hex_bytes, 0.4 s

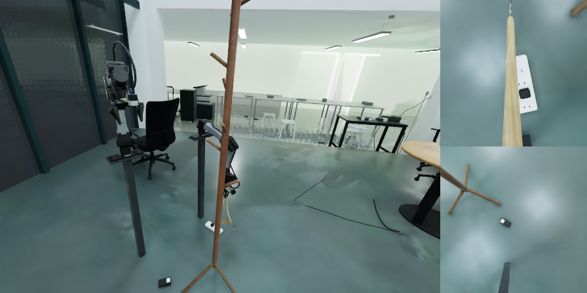R -396 239 837, 32 89 -33, -70 -1 -71, 93. L 98 997 1308, 10 98 -15, -77 -2 -64, 12. Camera 1417, 2 38 92, 100 -5 0

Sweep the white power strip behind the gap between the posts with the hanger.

8008008008008008000007E79CC81F8107DF7FCFFF
